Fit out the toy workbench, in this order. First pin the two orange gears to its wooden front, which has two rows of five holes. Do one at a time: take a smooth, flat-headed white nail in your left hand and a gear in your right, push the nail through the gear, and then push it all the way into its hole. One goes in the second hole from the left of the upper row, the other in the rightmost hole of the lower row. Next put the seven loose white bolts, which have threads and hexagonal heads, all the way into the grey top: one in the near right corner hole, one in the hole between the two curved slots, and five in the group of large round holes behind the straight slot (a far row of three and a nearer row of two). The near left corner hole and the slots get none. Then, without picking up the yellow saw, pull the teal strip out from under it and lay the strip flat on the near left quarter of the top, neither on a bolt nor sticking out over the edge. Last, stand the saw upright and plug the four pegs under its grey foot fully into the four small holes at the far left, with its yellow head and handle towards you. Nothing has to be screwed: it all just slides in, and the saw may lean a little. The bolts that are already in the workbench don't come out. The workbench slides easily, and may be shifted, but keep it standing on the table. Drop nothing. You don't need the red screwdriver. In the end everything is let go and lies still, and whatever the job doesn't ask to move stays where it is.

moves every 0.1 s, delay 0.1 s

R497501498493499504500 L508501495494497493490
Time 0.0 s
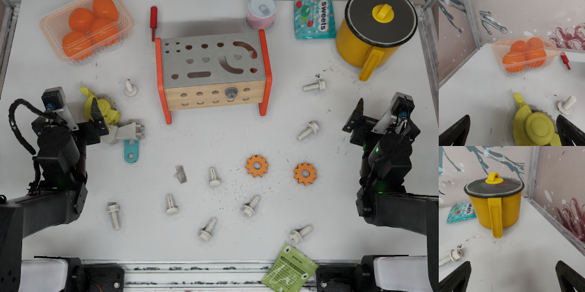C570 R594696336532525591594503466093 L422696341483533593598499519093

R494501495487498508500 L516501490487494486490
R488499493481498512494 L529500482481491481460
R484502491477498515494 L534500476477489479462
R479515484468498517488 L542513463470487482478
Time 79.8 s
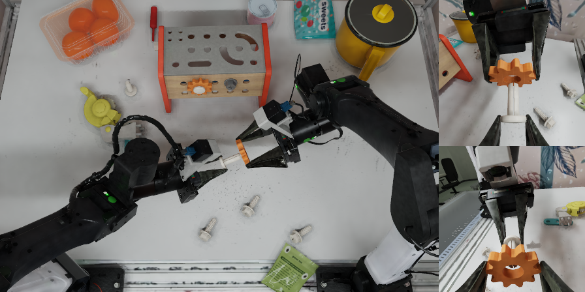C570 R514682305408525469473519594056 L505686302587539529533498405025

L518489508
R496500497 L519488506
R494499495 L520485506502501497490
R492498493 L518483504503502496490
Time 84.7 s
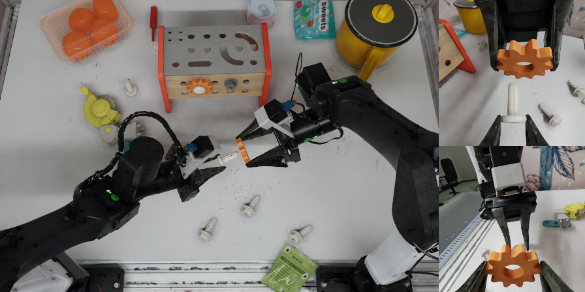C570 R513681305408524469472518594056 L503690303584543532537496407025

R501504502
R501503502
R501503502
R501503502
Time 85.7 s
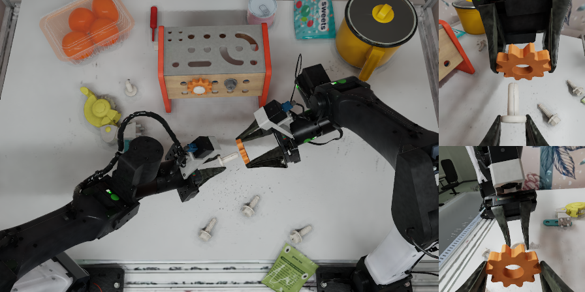C570 R513682305408524468472519594056 L503690303585543531536496407025

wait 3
L500495498
L501489496
L501484495
L503479495
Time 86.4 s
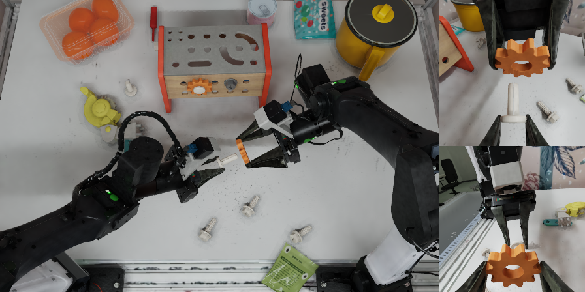C570 R513682305408524468472519594056 L503690302584545530536495407025

L503480496
L503485496
L502491498
L501493500
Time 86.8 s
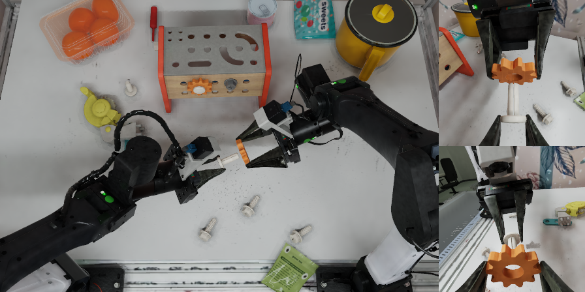C570 R513682305408525468473518594056 L503686301585544530535496407025

L501494501
L502493501
L502492502501497499490
L502491502501497499490
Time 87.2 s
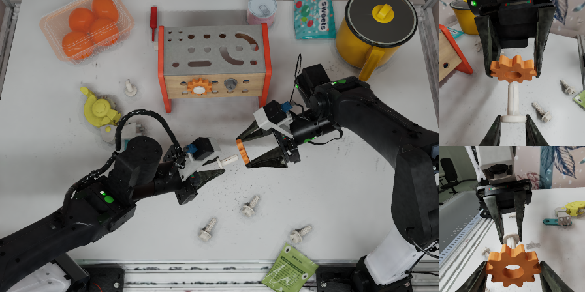C570 R513682305408525468473518594056 L503686301584545530536495407025

L502491502501498498490
L502491502501498498490
L503491502501498498490
L503491502501498498490
L503491502501498498490
L503491502502498498490
L503490502502498498490
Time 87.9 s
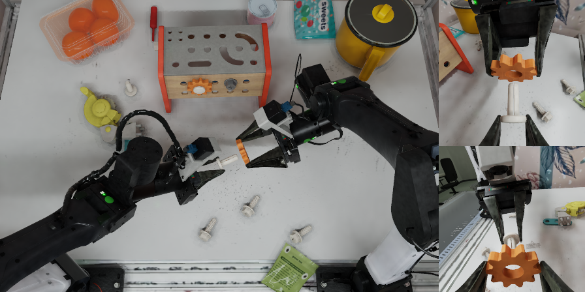C570 R513682305408525469473518594056 L503687301584545530536495407025

L502491502
L502491502
L502492502
L502492502
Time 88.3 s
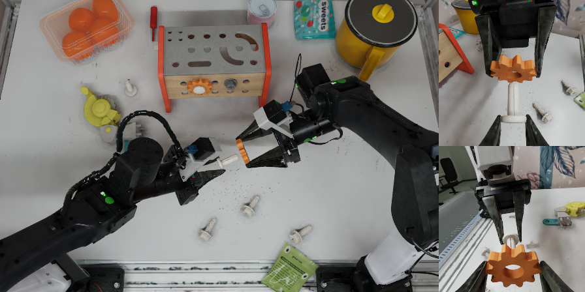C570 R513682305408525469473518594056 L503686301584545531537495407025

L502492501
L502492501
L502492501
L502492502
L502492502
L502493502
L501494502
L501494501
L501494501
L501494501
L501495501
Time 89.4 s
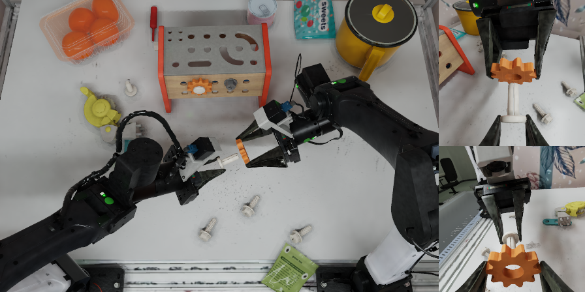C570 R513682305408525469473518594056 L503686301584545532537496407025

L501495501
L501496501
L502496501
L502496501
L501496501
L501496501
L501496502
L501496502
L501496502
L501496502
L501496501
L501496501
L501497501
L501497501
L501497501
L501497501
L501497501
L501497501
L501498501
hold
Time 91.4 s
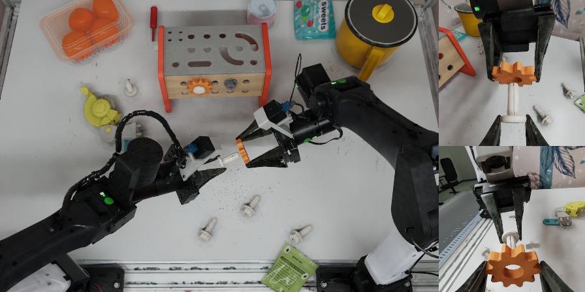C570 R513682305408525469473518594056 L503684301584544532538496408025

hold
hold
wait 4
L505500501
L510499503
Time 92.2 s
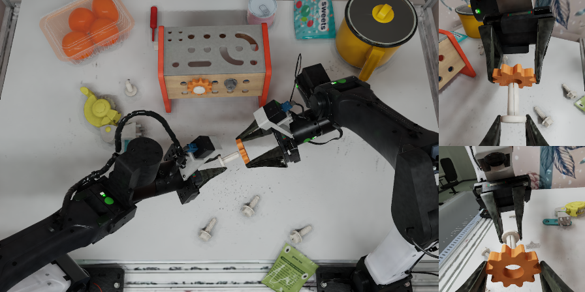C570 R513682305408525469473518594056 L504684301584543533538496407025

L516498506
L519499509
L518499509
L516500509
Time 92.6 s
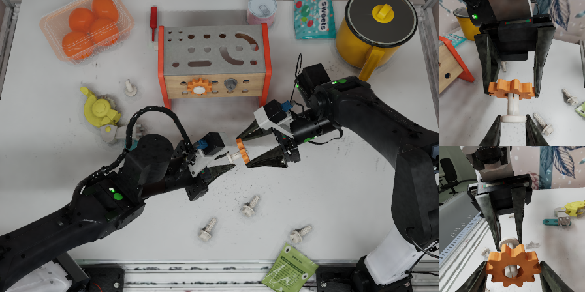C570 R513682305408525469473518594056 L509683303584543532537496407025

L510501506
L506502503
L502503502
L501503501
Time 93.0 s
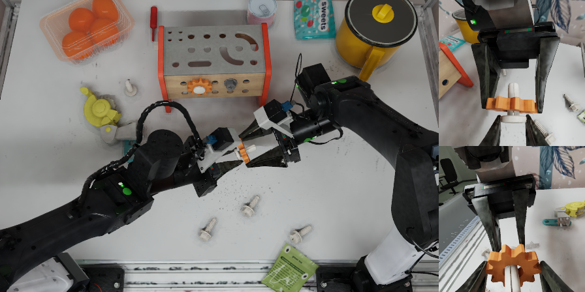C570 R513682305408525469473518594056 L512682304584543533538496407025

L501503501
L501504501
L501503501
L501504501
L501504501
L501503501
L501503501
L501504501
L501503501
R500500500500500499515 L501504501
R500500500500500499515 L501503501
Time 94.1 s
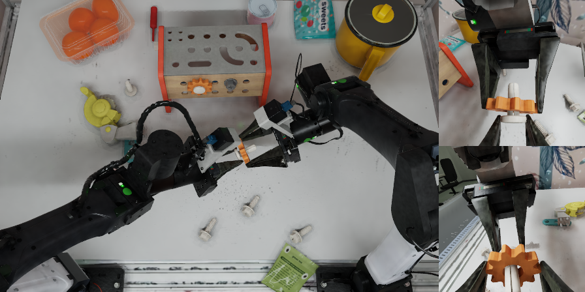C570 R513682305408525469473518594056 L512682304584543533538496407025

R500500500500500499513 L501504501
L501504501
L501504501
L501504501
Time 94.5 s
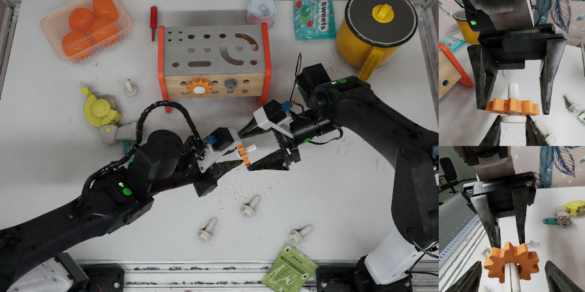C570 R513682305409525469473519594069 L512682304584543533538496407025

L501504501
L501504501
R510496504 L501504501
R521494508 L501505501
R542493509497503494500 L492507498
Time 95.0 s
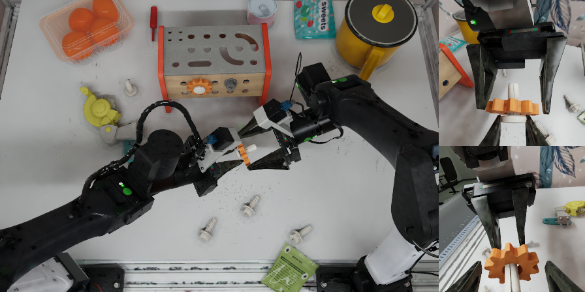C570 R515680307408526469473517595069 L512682304584543533538496407025

R559495506493507487500 L484508495499498501490
R570500488485513473500 L482510501496484502490
R573505474480518462500 L481512508494469504490
R570508461477523456500 L492512525492455506490
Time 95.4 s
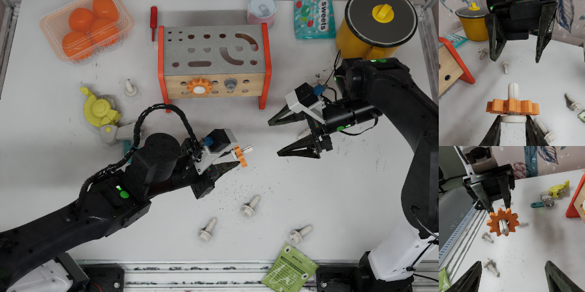C570 R535680310411541481492528596069 L510682304581544540546495411025

R567513457475529453500 L499515536490447507490
R564521458474536453500 L503515552490441508490
R563527460474541454500 L502517558490437509490
R554525468480540457500 L496522555491440509490
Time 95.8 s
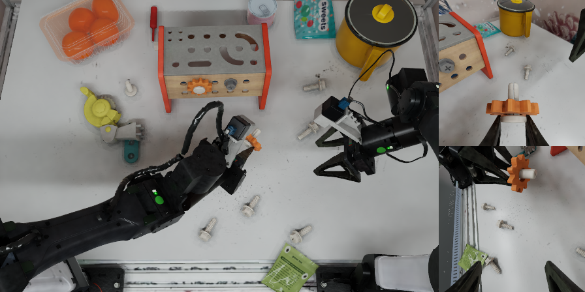C570 R554682298433574495537540584069 L519684315553552567581491442025

R547523475484538461500 L491525549491443510490
R532518485489527473500 L482532541492451511490
R520514491493517484500 L477537534492458512490
R510510496495508492500 L472539523494471512490
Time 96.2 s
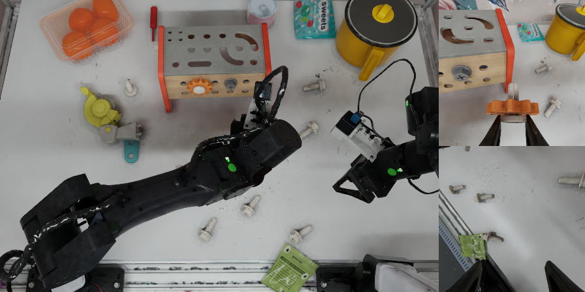C570 R565685292457590502571533563069 L527687331517558579599490486025

R505508497497503495500 L470537516495482512490
R502506497499501497500 L469527509497489511490
R501505497 L475516506498493509490
R500505497 L481511503499495507490
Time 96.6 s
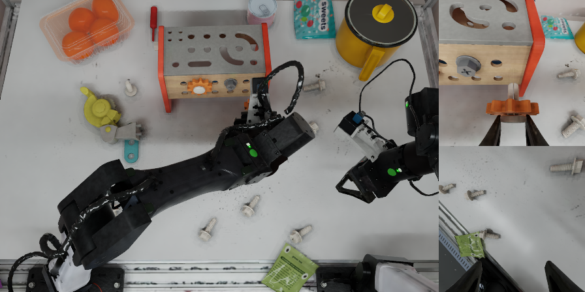C570 R566686292460592502574531559069 L523694335505561579600493499025

R499505497 L484510501499496507490
R499505497 L484510501499496508490
R499505497 L484510501499497508490
R499504497 L484510501499497508490
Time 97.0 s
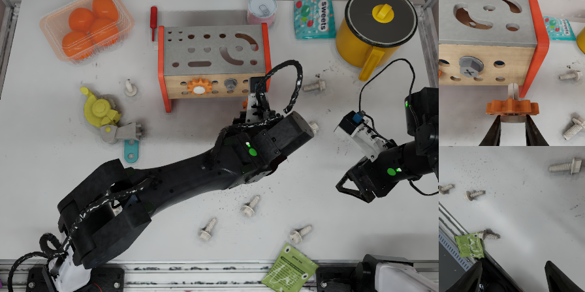C570 R566686292460592502574531559069 L523694335505561579600493500025

R499505496 L484510501499497508490
R499504496 L484510501499497508490
R499504496 L484511501499497508490
R499504496 L485510501499497508490
R499504497 L485510501499497508490
R499504497 L484510501499497508490
R500504497 L484510501499497508490
R500503498 L484510501499497508490
R500503497 L485510501499497508490
R500502498 L485510501499497508490
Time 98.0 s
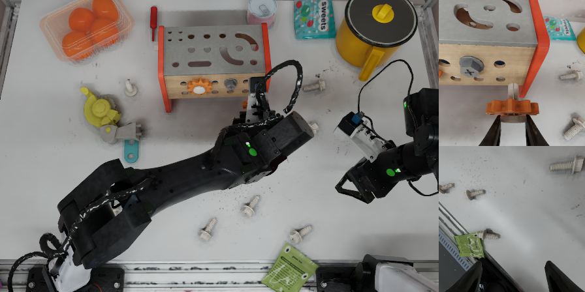C570 R566687292460592501574531559069 L523694335504561579600493500025

R500502498 L486510501499497507490
R500502498 L487510501499497506490
R500502498 L488510501499498506490
R500502498 L488510501499498506490
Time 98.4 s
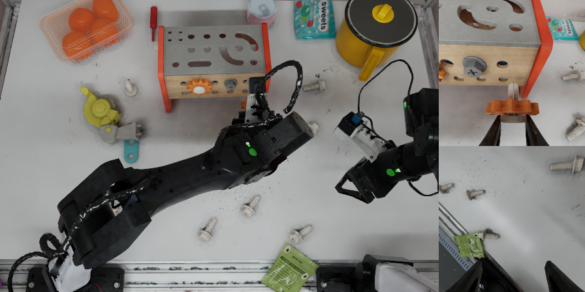C570 R566687292460592501574531559069 L522694335503561579600494500025

R500502498 L488510501499498506490
R500502499 L488510501499498506490
L488510501499498506490
L489510500498498506490
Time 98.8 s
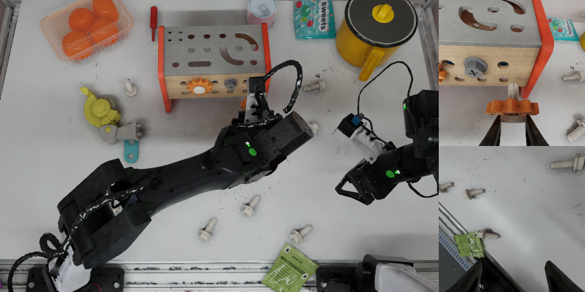C570 R566687291461592501574531559069 L522694336502561579600495501025

L491509499498499505490
L494507498498500504490
L497504498
L497503498
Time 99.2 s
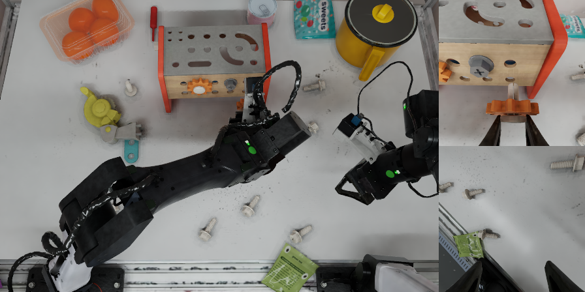C570 R566687291461592501574531559069 L520696336499562579600498502025

L498503499
L498503499
L498503499
L498503499
L498503499
L498503499
L498503499
L498503499
L498502499
L499502499
L499502499
hold
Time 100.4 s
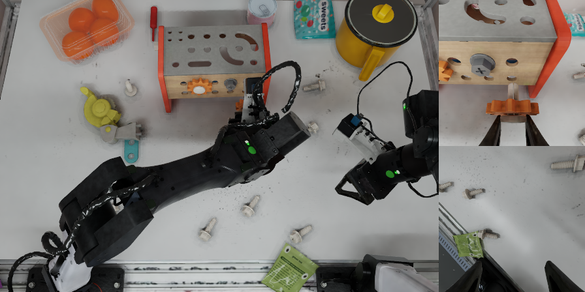C570 R566687291461592501574531560069 L519697336499562578600499502025

hold
L499504504
L499508508
L499510510
L501509510
L504504506
L506500504501502497490
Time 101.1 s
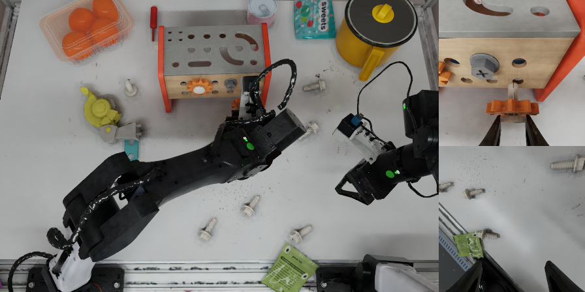C570 R566687291461592501574531560069 L517700338496563578600502504025

L506498502501502497490
L506498501501502497490
L505498501501501497490
L505497501500501497490
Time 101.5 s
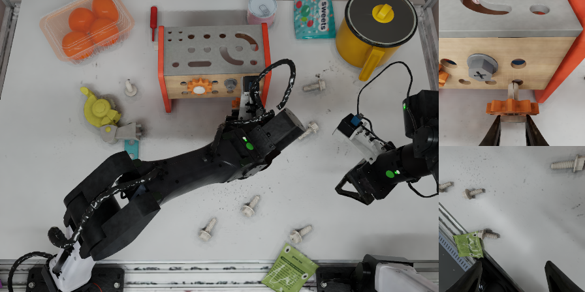C570 R566687291461592501574531560069 L518701339496562578600502503025

L505497501500501497490
L505497501500501497490
L505497501
L505497501
L505497500
L505497500
L505497500
L505497500
L505497500
L505493496
L505489492
L505490494
L504491496
L504494499
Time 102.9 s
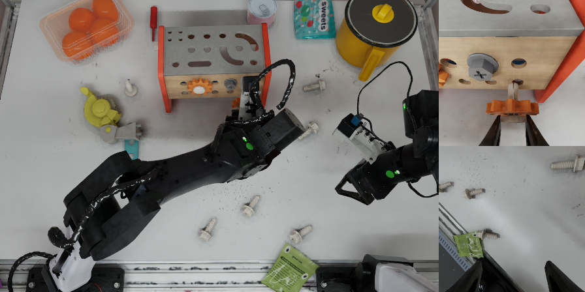C570 R566687291461592501574531560069 L517701339496562578600502503025

L504497502501500497490
L504497502501501497490
L506496500501501497490
L505497499
L504498499
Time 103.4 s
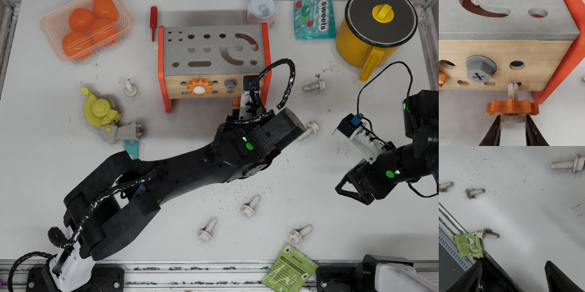C570 R566687291461592501574531560069 L518700339497562579600501503025

L504498499
L504498499
L504498499
L504498499
L504498499
L504498499
L504498499
L503498499
L503498499
L502499499
L502499499
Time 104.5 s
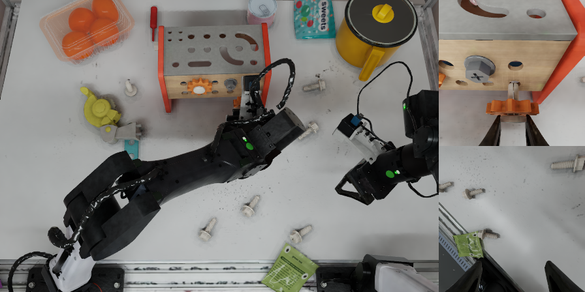C570 R566687291461592501574531560069 L519700339498562579600500503025

L502498499
L501499498
L502499498
L501499498
L501499499
hold
L501499499
L501499498
L501499498499503503490
L501500499499505506490
L501501500499505506490
L501502500500504504490
L501502501500504505490
L501503502500504506490
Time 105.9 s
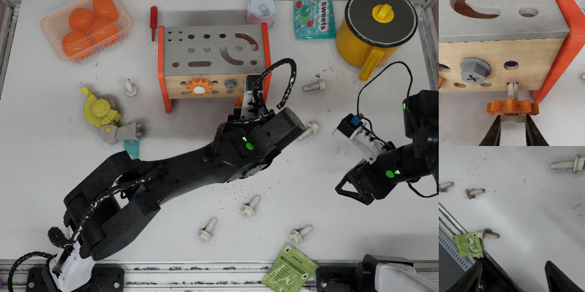C570 R566687291461592501574531560069 L519700339499562579600504499025

L500505502500501501490
L500506502500497496490
L499506502499499499490
L498508502499502505490
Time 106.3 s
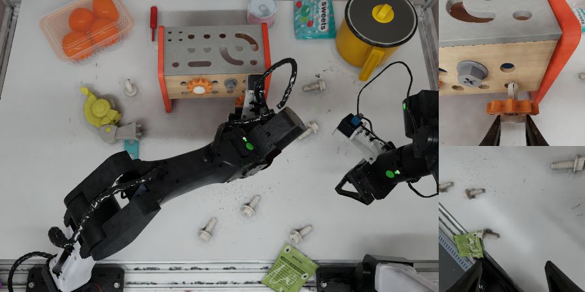C570 R566687291461592501574531560069 L520700339499561579600504498025

L498508503499500501490
L498507504499496497490
L498505505499498499490
L498503506499502503490
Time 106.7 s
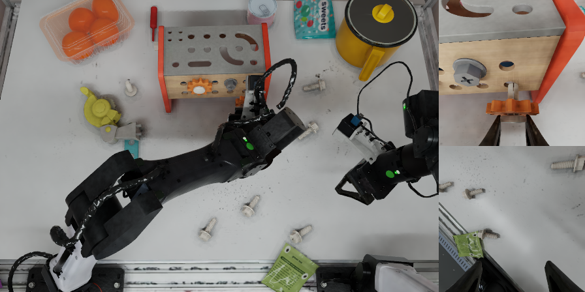C570 R566687291461592501574531560069 L519701340499562579600504498025

L499502506500499499490
L499501508500495494490
L499500509500497497490
L499500510500500501490
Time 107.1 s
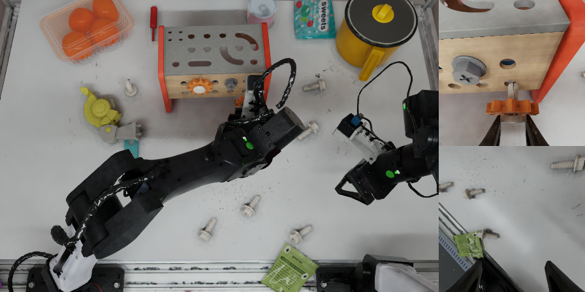C570 R566687291461592501574531560069 L519702340499562578600503498025

L499499511500497498490
L499500511500493493490
L498500512499496496490
L497500511498500502490
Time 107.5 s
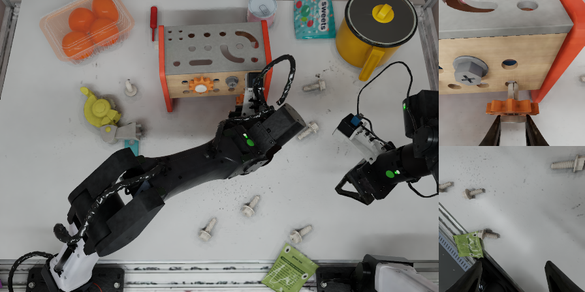C570 R566687291461592501574531560069 L520701342500562578600500500025

L496500510498499501490
L496501510498497498490
L496502509498497499490
L496501509498498501490
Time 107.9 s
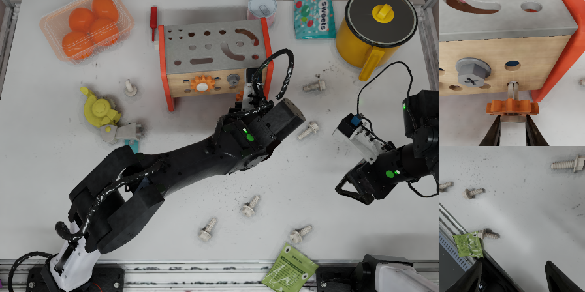C570 R566687291461592501574531560069 L520701343500564577600499500025

L497500508
L497500504
L497500503
L497500503
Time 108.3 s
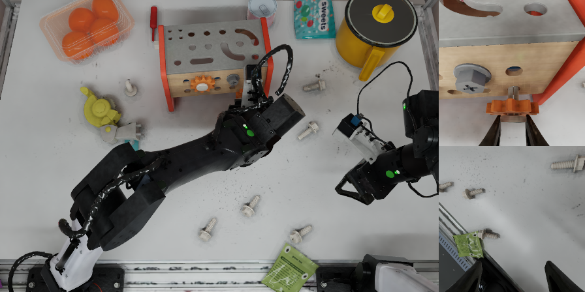C570 R566687291461592501574531560069 L520701344500564576600500501025

L497500503
L497500503
L497500503
L497500502
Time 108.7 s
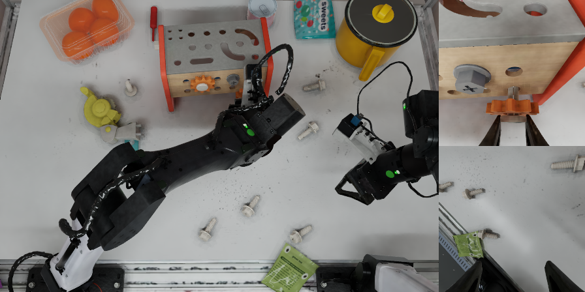C570 R566687291461592501574531560069 L520701345499565576600500501025

L497500501
L498500501
L498500501
L497500501
L497500501
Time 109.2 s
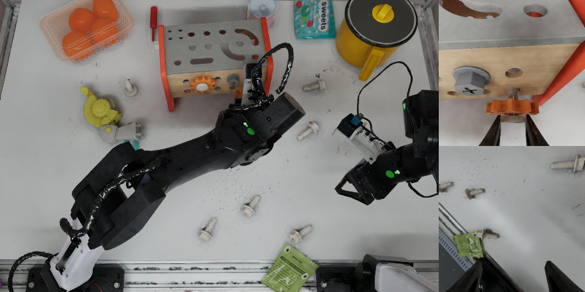C570 R566687291461592501574531560069 L520701345499565576600500501025

L498500501
L498500501
L498500501
L498500501
L498500501500501502490
L498500502500503504490
L499500503500499500490
L500500504500496495490
L499500504500498499490
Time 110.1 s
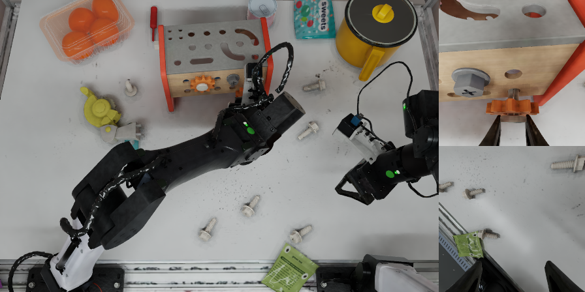C570 R566687291461592501574531560069 L520702346499565576600501501025

L497500504500503504490
L498500504500500501490
L500500504501497496490
L499500505501499499490
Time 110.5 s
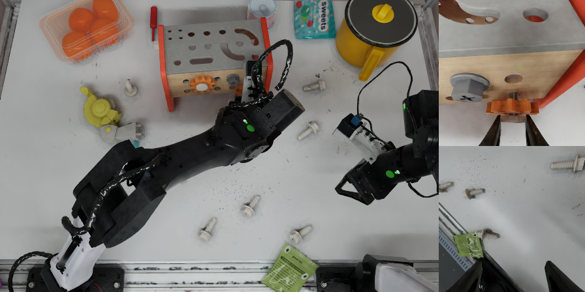C570 R566687291461592501574531560069 L520702346499565576600501501025

L497500505500503504490
L498500506500500501490
L500500507500496496490
L499500506500497497490
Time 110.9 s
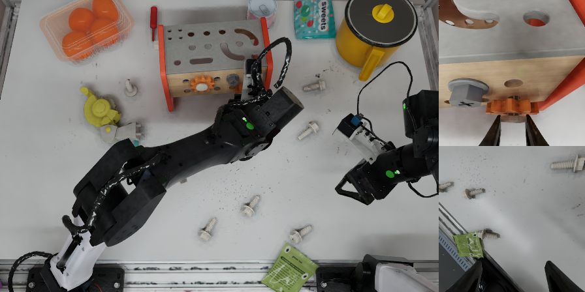C570 R566687291461592501574531560069 L520702348499566575600501501025

L498500505500500500490
L498500502
L498500502
L498500502
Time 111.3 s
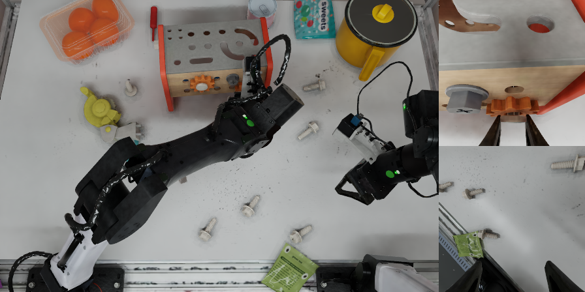C570 R566687291461592501574531560069 L520702349499566575600500502025

L499500502
L498500502
L499500502
L499500502
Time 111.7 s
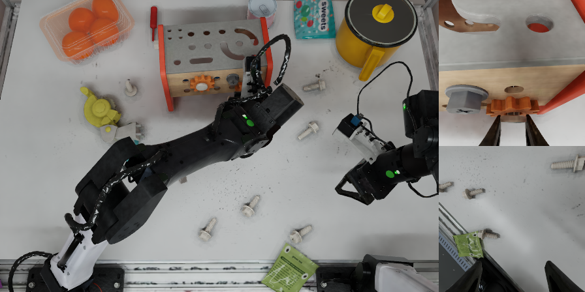C570 R566687291461592501574531560069 L520702349499566575600500501025

L499500502
L499500502
L499500502
L499500502
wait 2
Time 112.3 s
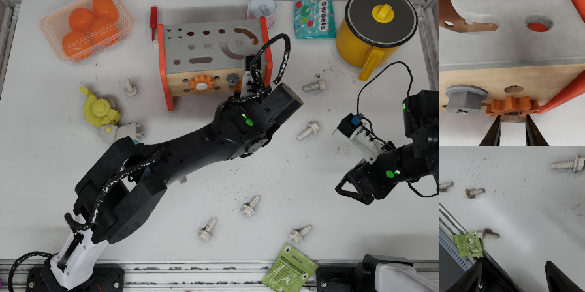C570 R566687291461592501574531560069 L520702349499566575600501501025

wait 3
L500500500500500500514
L500500500500500500514
L500500500500500500513
hold
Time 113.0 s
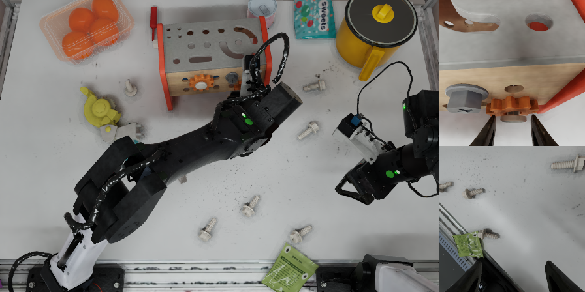C570 R566687291461592501574531560069 L519702349499566575600500501038

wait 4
L502495489
L502490478
L489485459487506506505
L475480441475512512505
R493502505509498491485 L457473432463515513500
